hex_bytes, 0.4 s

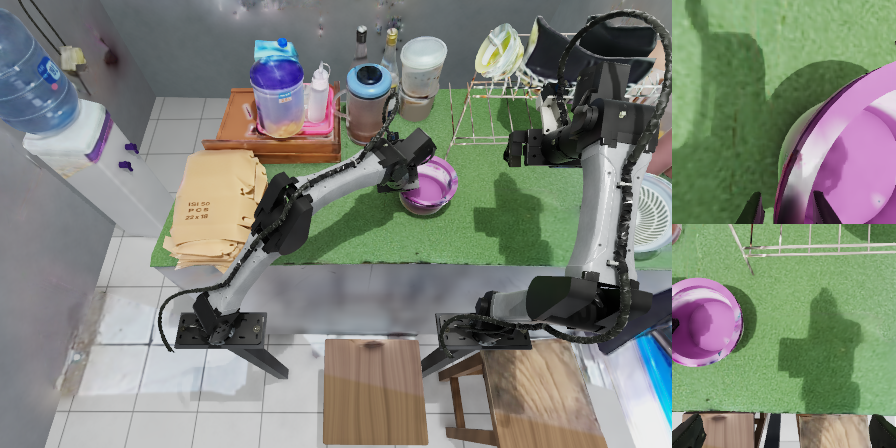R 373 594 461, 1 88 48, 100 0 -2, 93. L 150 822 553, 22 89 40, 97 -23 -1, 30. Camera 901, -2 88 47, 100 2 0

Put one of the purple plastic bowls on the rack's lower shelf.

7CA79E87B7E07C994C2588B07CA5857F080D7FBACD
